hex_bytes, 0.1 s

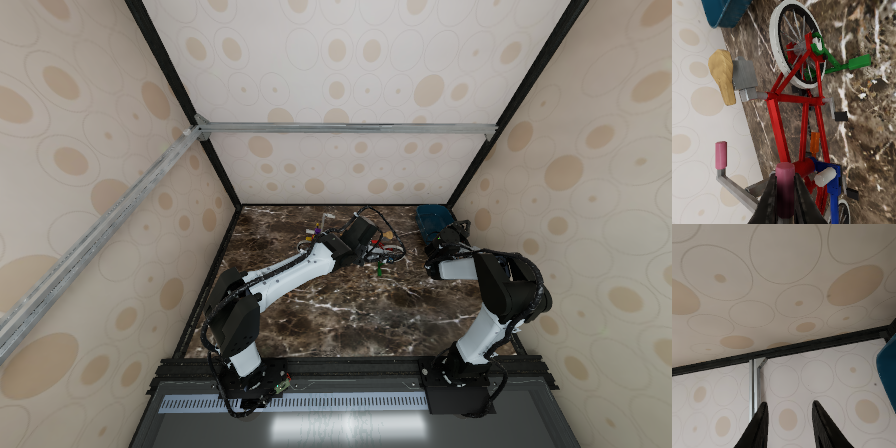R 483 576 488, 79 -8 61, -9 97 25, 33. L 105 590 403, 38 71 60, -24 70 -67, 12. Camera 793, 1 76 65, 100 -1 0

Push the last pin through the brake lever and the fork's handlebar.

800800800800800800A54800800800800800800E2C
